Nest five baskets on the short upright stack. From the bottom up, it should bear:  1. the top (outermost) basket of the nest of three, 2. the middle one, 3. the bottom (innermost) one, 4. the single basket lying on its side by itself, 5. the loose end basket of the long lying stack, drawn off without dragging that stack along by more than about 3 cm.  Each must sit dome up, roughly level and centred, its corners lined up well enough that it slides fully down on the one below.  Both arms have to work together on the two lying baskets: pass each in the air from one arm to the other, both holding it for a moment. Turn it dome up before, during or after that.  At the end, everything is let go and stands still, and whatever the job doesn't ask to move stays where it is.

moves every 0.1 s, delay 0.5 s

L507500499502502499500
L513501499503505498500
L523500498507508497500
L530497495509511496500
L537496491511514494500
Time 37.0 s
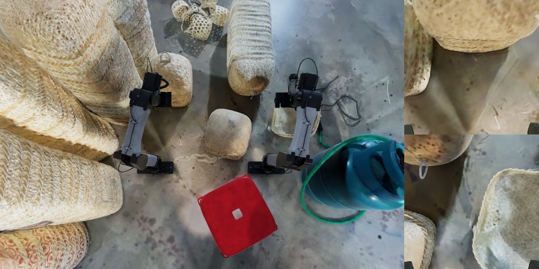C572 R603738371496590544600503502092 L449735372500590543600498502092

L540496491512514493500
L529497492509510495500
L529498491508510494500
L533498491510512493500
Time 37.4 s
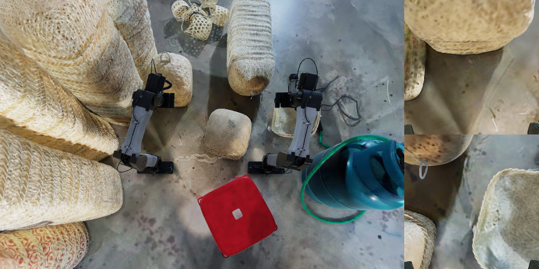C572 R603738371496590544600503502092 L454737373504589545600498496092

L529498491509511494500
L530497488509511494500
L535497488510513494500
L530497489509511495500
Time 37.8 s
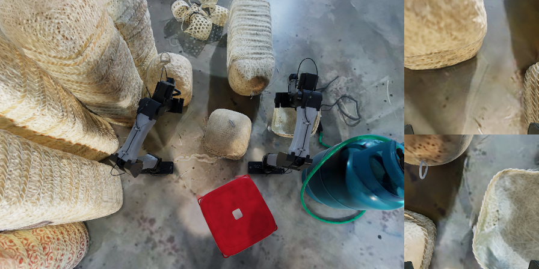C572 R603738371496590544600503502092 L466737371516583553598494480092

L529498488509511495500
L531498488511511494500
L527498488510510495500
L526498487510510496500
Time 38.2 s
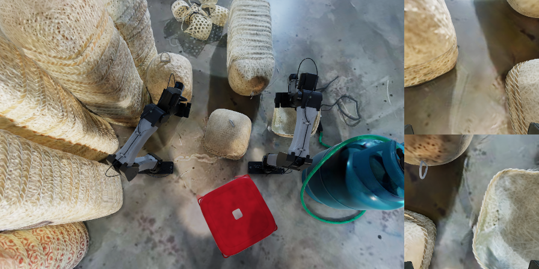C572 R603738371496590544600503502092 L477738369529576558593491465092

L530497486512511495500
L526497487511510496500
L525499485511510496500
L528498484512511495500
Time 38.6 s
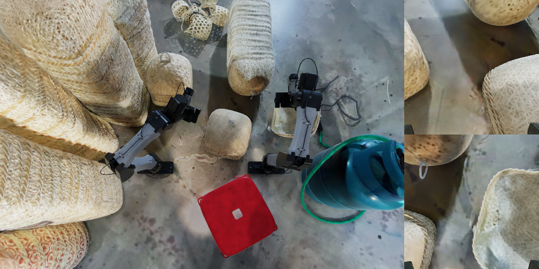C572 R603738371496590544600503502092 L490739365543568559586488451092

L525498484510510496500
L525499483510510497500
L527498482511510495500
L521500485510508497500
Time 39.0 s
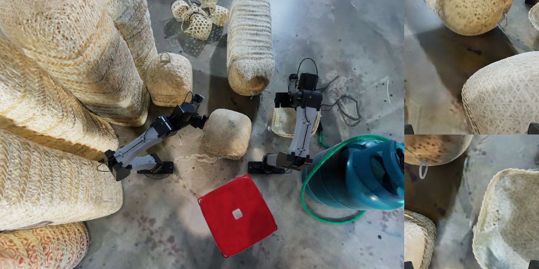C572 R603738371496590544600503502092 L501740360555559559578488439092

L518503487508507499500
L517502489508505498500
L517502489507505498500
L510504494505503500500
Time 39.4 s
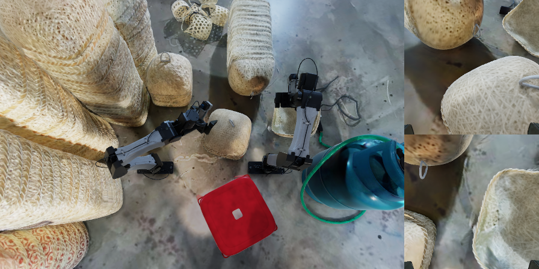C572 R603738371496590544600503502092 L511741355567549556568489428092

L508502495505502500500
L508500495505502499500
L509501494504502499500
L508501496504502499500
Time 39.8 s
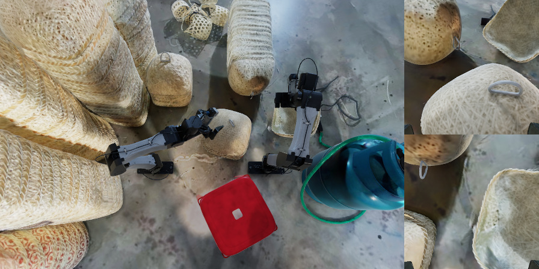C572 R603738371496590544600503502092 L519741349574541552560492421092

L506501497503501500500
L505500497503501500500
L506500496504501499500
L507500496504502499500
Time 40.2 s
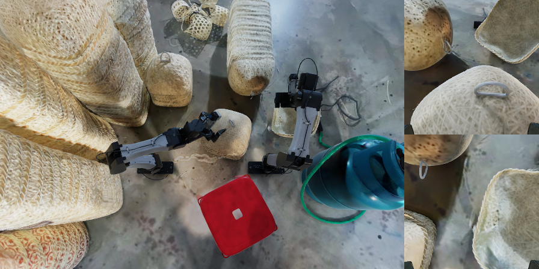C572 R603738371496590544600503502092 L522742347577538551557494418092

L505501497503501500500
L502500499
hold
L501498501
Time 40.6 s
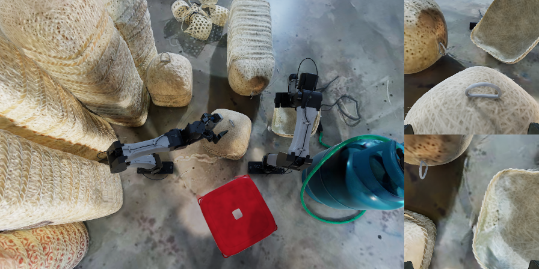C572 R603738371496590544600503502092 L524743345579537549555495416092

L501498501
L500498501
hold
hold
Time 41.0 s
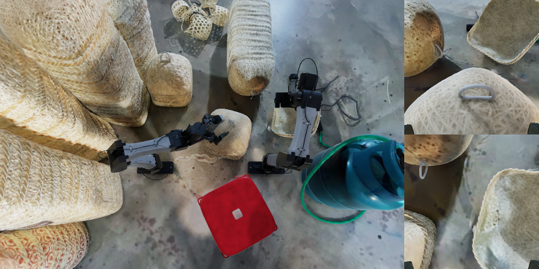C572 R603738371496590544600503502092 L526744344580536549553496415092

L500498501
L500498501
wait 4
L510503502500502500500
L519507505500504500500
L524512508499505501500
